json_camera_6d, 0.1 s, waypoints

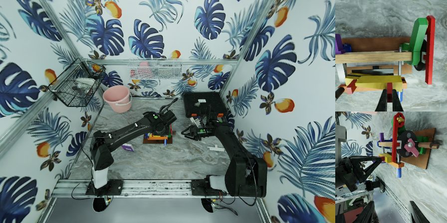R 110 145 694, -86 21 46, 50 50 70, 50. L -38 137 738, 4 34 94, 100 -1 -4, 8. Camera 808, 0 -63 -78
{"right": {"position": [0.110, 0.145, 0.694], "rotation": [0.084, -0.838, 0.540, 0.499, 0.504, 0.705], "gripper": 0.050}, "left": {"position": [-0.038, 0.137, 0.738], "rotation": [0.001, -0.941, 0.340, 0.999, -0.012, -0.036], "gripper": 0.008}}

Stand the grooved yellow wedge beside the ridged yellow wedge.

{"right": {"position": [0.109, 0.145, 0.694], "rotation": [0.083, -0.838, 0.540, 0.499, 0.504, 0.705], "gripper": 0.052}, "left": {"position": [-0.046, 0.134, 0.740], "rotation": [-0.010, -0.952, 0.306, 1.000, -0.013, -0.007], "gripper": 0.000}}
